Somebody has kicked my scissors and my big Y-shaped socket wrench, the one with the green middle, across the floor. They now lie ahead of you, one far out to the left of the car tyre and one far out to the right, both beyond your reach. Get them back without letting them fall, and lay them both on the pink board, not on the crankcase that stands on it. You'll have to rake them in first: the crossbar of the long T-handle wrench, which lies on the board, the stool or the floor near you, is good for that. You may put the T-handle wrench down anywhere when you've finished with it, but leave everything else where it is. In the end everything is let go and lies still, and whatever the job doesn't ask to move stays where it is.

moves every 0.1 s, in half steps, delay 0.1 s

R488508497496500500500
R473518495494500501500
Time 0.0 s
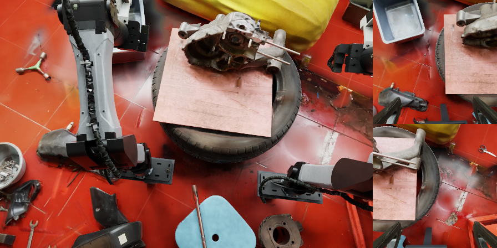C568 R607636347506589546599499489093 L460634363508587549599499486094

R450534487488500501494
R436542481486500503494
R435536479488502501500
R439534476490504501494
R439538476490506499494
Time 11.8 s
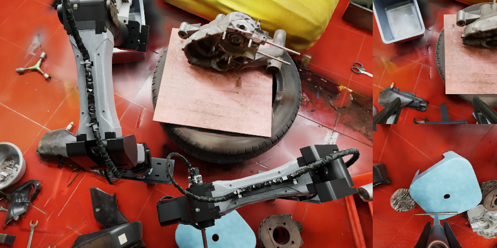C568 R511694254505599489599497517017 L460634363508587549599499486094

R509442451468502501500
R500446462475502507500
R494448466477502509500
R493448469477502510500
R491450469477502510500
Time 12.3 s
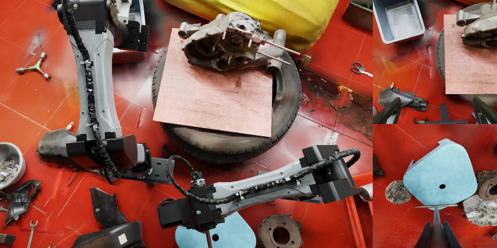C568 R514692251509598483598494517017 L460634363508587549599499486094

R493456471481502510500
R494472479485500506500
R499490486490500501500
R501500490494500499500
R502502496
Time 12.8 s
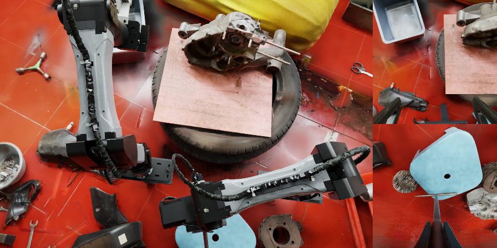C568 R513686247504597475599500516017 L460634363508587549599499486094

hold
R498504502
R498504502
R498504502
R498504502
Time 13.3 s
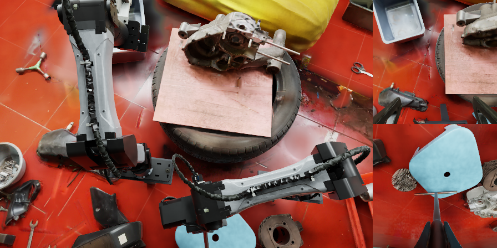C568 R513686247505596473599500516017 L460634363508587549599499486094

R498504502
R498504502
R498504502
R498504502
R498504502
R498504502
R498504502
R498504502
R498504502
R498504502502500500490
R500504502
R500504502
hold
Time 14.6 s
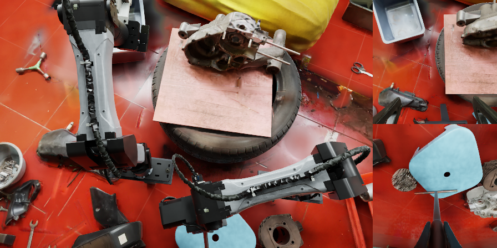C568 R513686247505596473599500516017 L460634363508587549599499486094

R500504502
R500486502
R500470502
R498434502501496508490
R500400502499492514490
R504380502495486525490
R513368505494480535490
R522368514496474543490
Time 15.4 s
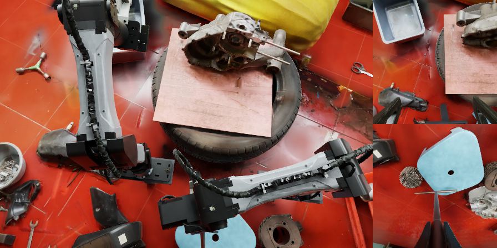C568 R511675247497597474598508519017 L460634363508587549599499486094

R520372522499472546490
R520380534503474550490
R515382547507476551490
R515386563516478555490
R514386575522480554490
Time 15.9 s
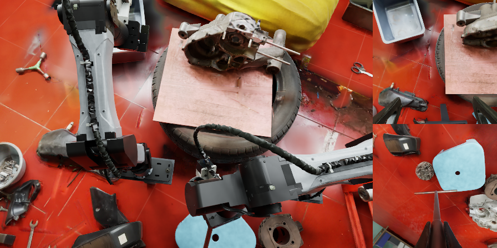C568 R516655253476593473589532532017 L460634363508587549599499486094

R514402579527484549490
R513414581529488543490
R512426575530490537490
R512432577531494531490
R512434579535496530490
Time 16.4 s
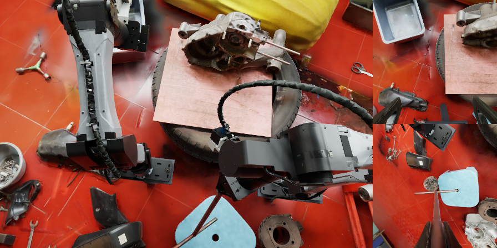C568 R520642269458589485579544542017 L460634363508587549599499486094

R515434583537498528490
R519438586539500526490
R522440590541504522490
R524444590540506520490
R513450563532502517490
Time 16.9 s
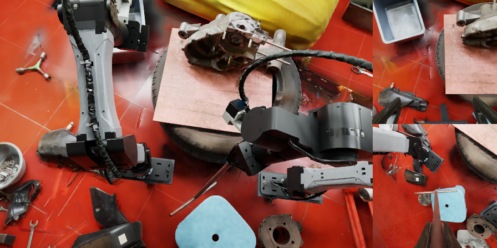C568 R526637285452588503578541547017 L460634363508587549599499486094

R515452565532504513490
R520452570535506510490
R527452584537510508490
R538452589541512506490
R542452590542514502490
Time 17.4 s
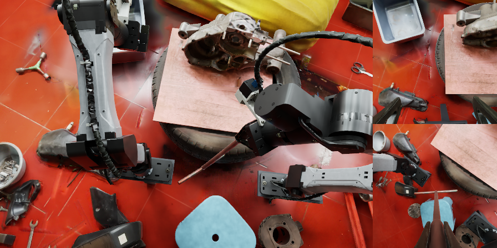C568 R532635298455587519582532547017 L460634363508587549599499486094

R543454586542514500490
R547456585542514496490
R551458585540516494490
R553458583539516492490
R557460580537518488490
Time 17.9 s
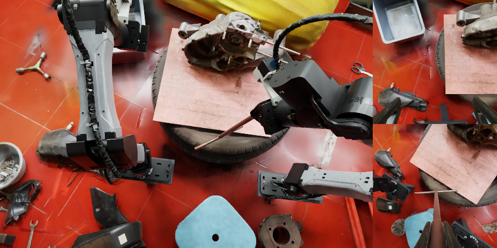C568 R543634313466586537589518541017 L460634363508587549599499486094

R561462578537518484490
R560462576534518482490
R566464575532520480490
R570466575532520477490
R568468573530520477490
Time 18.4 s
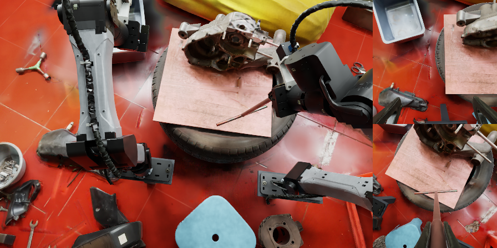C568 R555633324482585550595502530017 L460634363508587549599499486094

R572470573528522475490
R574470575525522473490
R574472573525522473490
R578472572525524471490
R582472570523524469490
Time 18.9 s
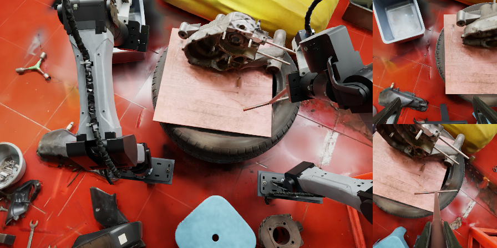C568 R570634334503584554598486516017 L460634363508587549599499486094

R586474569521526470490
R590478567519526468490
R591480565519526468490
R595480564517526468490
R572474553517520474490
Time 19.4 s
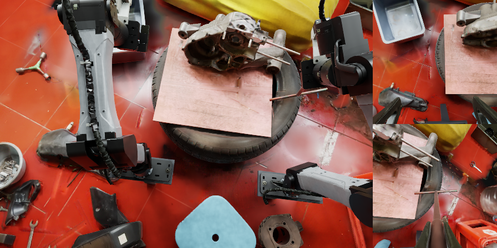C568 R585635342523582552596473500017 L460634363508587549599499486094

R572474553517520474490
R578478552517522472490
R594482556515526472490
R581480548515522472490
R581478548515522474490
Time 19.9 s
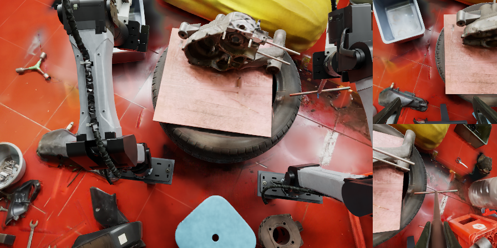C568 R598638348537580548593464488017 L460634363508587549599499486094

R584478549515522474490
R596482554515526474490
R583480547515522474490
R581482546515522474490
R585480547518522476490
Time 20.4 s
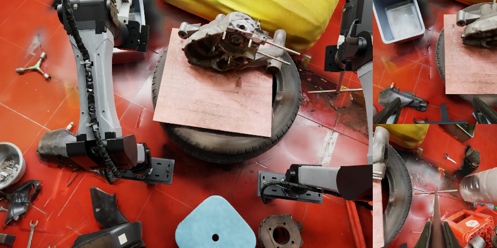C568 R611642354548578541588458477017 L460634363508587549599499486094

R598486554520526476490
R585482545518522476490
R581484546520520476490
R584482549522520478490
R594486556524522477490
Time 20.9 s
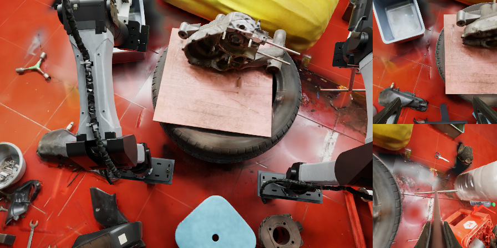C568 R623647359555575537583456468017 L460634363508587549599499486094

R582482550522520478490
R578486550522518480490
R580486552526518479490
R591490559528520479490
R580484550526518481490
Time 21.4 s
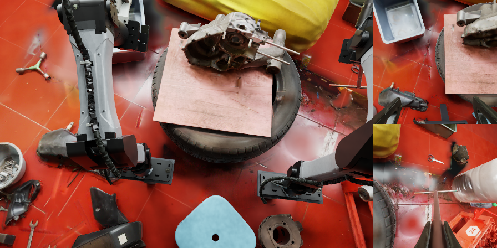C568 R635653366560572535579455458017 L460634363508587549599499486094

R576486552528516481490
R576484556532514480490
R583492566534514482490
R571484559530512483490
R571486559533512484490
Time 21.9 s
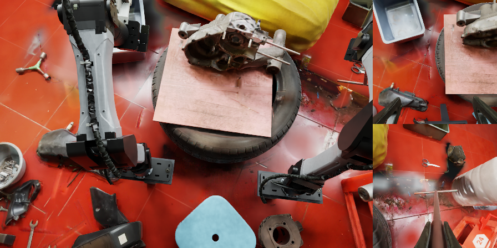C568 R647662373563569534575458449017 L460634363508587549599499486094

R571486561537510484490
R578492570542512483490
R565484561539510484490
R567486559540510484490
R569484563544510483490
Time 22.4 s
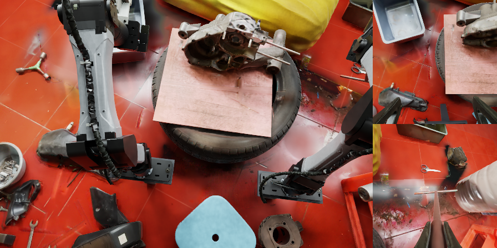C568 R656671379565567537572462442017 L460634363508587549599499486094

R578488572548510483490
R567478563544508483490
R565480559546508483490
R567478561550506483490
R576484570554506482490
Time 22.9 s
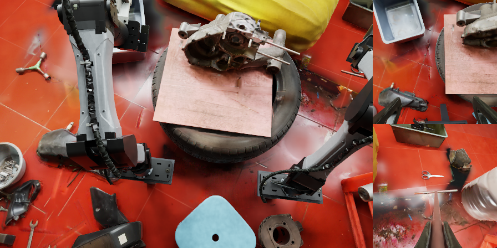C568 R665681386565563543571469437017 L460634363508587549599499486094

R565474561548506483490
R564476556550506481490
R566472557554504480490
R575478562560504478490
R562468554554502478490
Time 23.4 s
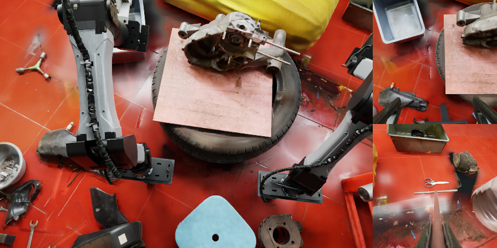C568 R673694392566557550570479432017 L460634363508587549599499486094

R563468546552502478490
R567462543558502476490
R575468546564502473490
R565456541556502474490
R560450534551502472490
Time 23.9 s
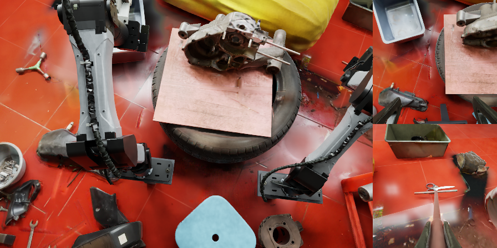C568 R681709394566550557570488429017 L460634363508587549599499486094

R558428534553502470490
R560420536553500466490
R556424534551500468490
R550422531547500471490
R545420527543502473490
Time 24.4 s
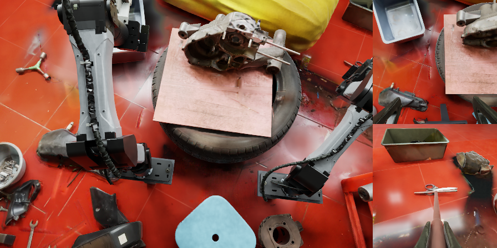C568 R686717394567541562570494428017 L460634363508587549599499486094

R543418524539502474490
R541418524537502474490
R539420522535502474490
R538422520535504474490
R538422518535504474490
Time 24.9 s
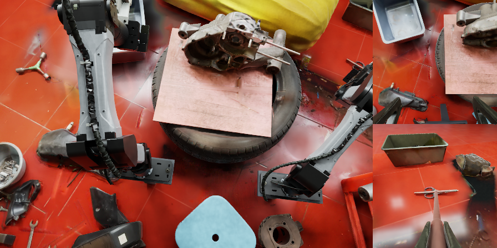C568 R689720394567537564570497428017 L460634363508587549599499486094

R536422518533504474490
R534418518532504477490
R532416519530504477490
R530414519530504477490
R530414519530504477490
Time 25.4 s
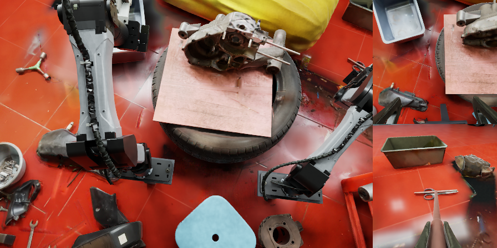C568 R690721394568534565569498428017 L460634363508587549599499486094

R528414519530504477490
R528414519530504477490
R526416517528502477490
R522420516526502479490
R515432512522502482490
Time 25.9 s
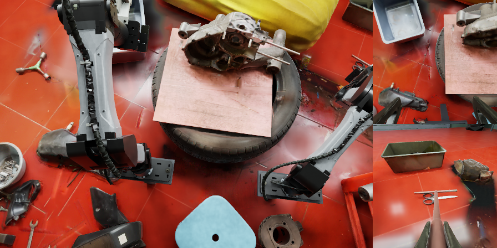C568 R692718395569529566569499428017 L460634363508587549599499486094

R509448509517502486490
R505462506513500491490
R502474504509500493490
R502482502506500495490
R500488502
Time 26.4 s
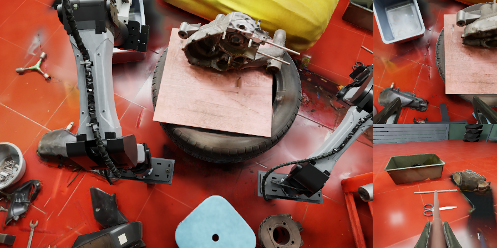C568 R694711396571520567568500427017 L460634363508587549599499486094

R500494502
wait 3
R502512502
R506526503
R511556505498502500490
R513586505
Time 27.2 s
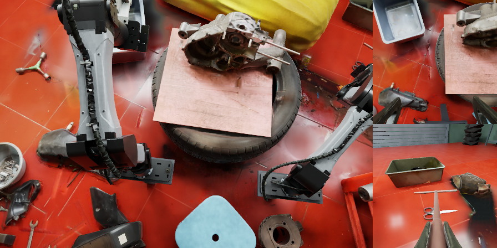C568 R695710397572517568568501427017 L460634363508587549599499486094

R508588499494502505490
R506594495492502505490
R506584495496502504490
R508562499
R504548498
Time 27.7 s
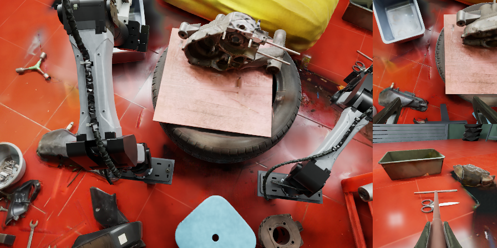C568 R697726398572519567568500427017 L460634363508587549599499486094

R495530492498502502505
R493514491
R482512480494502505500
R470514467491500509500
R457514454487500513500
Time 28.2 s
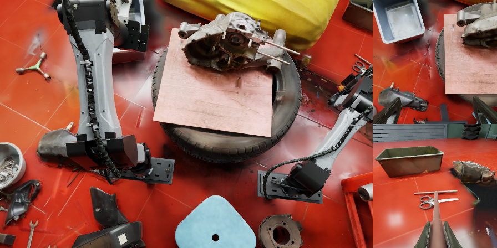C568 R696730397573519566567501426017 L460634363508587549599499486094

R453508453482500516500
R442508448478500520500
R434510443474498523500
R423514438471498525500
R417520436471498527500
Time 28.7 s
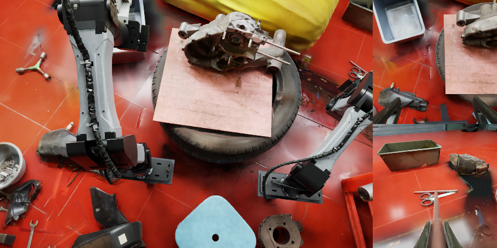C568 R688727387572528564566502425017 L460634363508587549599499486094

R428528447472498525500
R426536444471498527500
R421540436469498531500
R425544436469498529500
R418550430467498532500
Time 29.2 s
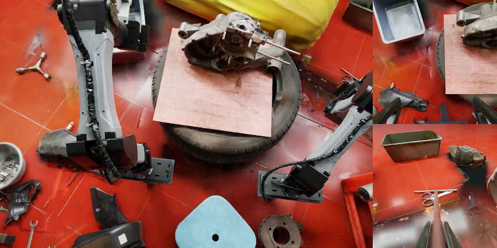C568 R677723379569538562567502425017 L460634363508587549599499486094

R412558425465500534500
R416562428465500534500
R411566423464500536500
R406572413460498538500
R410576413460498538500
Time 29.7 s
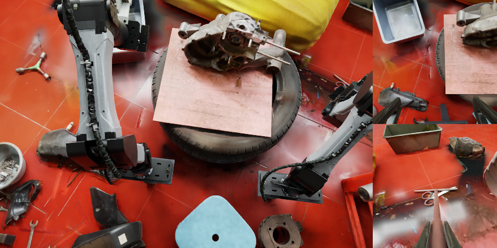C568 R668720372566545560566502425017 L460634363508587549599499486094

R404580408458498541500
R395586403456498543500
R406590411458498539500
R415590419458498537500
R410592409456498539500
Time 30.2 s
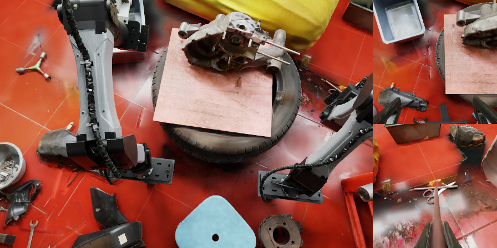C568 R660718364562553558566503425017 L460634363508587549599499486094

R414592411456498539500
R423592418458498537500
R414592411456498539500
R416592414458498537500
R421590416457498535500
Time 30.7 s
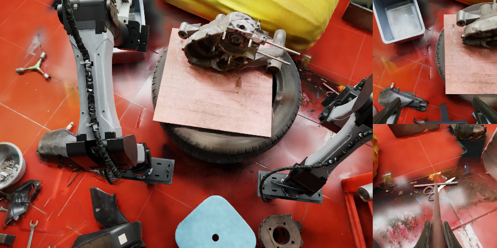C568 R655718361559558555566504425017 L460634363508587549599499486094

R425590419459498532500
R407590401454498539500
R409588403456496537500
R420588410457496535500
R416590406456498537500
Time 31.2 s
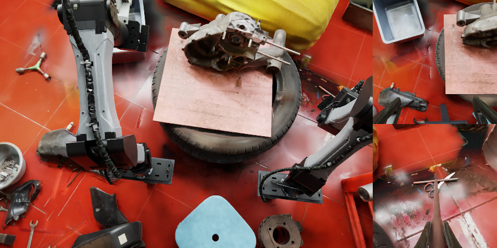C568 R650719357557563553566504425017 L460634363508587549599499486094

R418590410455498535500
R420588410455496535500
R420588406455496535500
R424588410457496535500
R415588400456496537500
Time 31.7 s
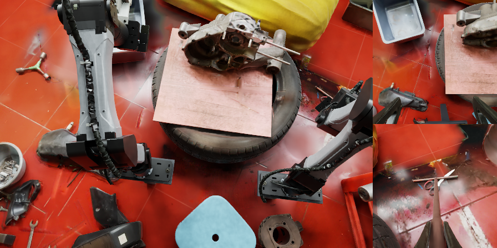C568 R647719355555566552566505425017 L460634363508587549599499486094

R420586408455496535500
R422586412457496533500
R420584408457496533500
R422584410457496533500
R418582406455496533500
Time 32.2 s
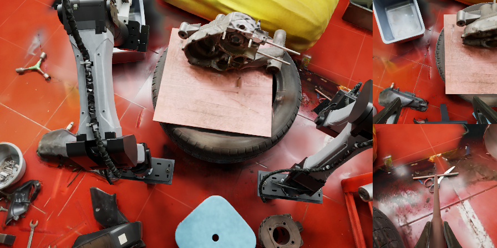C568 R644720352553569550565505424017 L460634363508587549599499486094

R417582404455496535500
R422582406457496533500
R424582406457496533500
R424582406457496533500
R421580404455496533500
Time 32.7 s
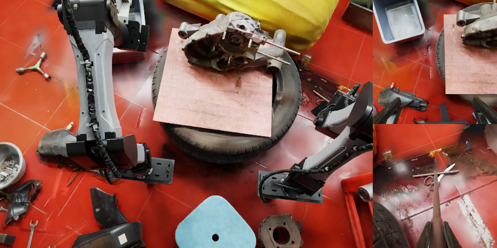C568 R642720350551571549565505424017 L460634363508587549599499486094

R424580408457496533500
R424580406457496533500
R423582404457496533500
R426580405457496531500
R426580407457494531500
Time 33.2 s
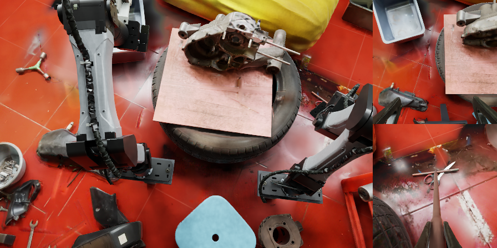C568 R640720348549573548565506424017 L460634363508587549599499486094

R428578409457494531490
R430578411457494529490
R432578413459496529490
R432578413459496529490
R434578412459496529490
